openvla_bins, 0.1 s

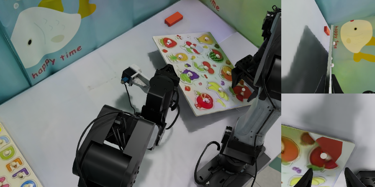R 288 -6 917, -20 60 77, 63 68 -37, 56. L 81 -69 926, 25 -67 69, 22 -66 -72, 12. Camera 827, 0 -52 -86

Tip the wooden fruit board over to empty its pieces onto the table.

128 128 128 128 128 128 159 127 128 128 128 128 128 31
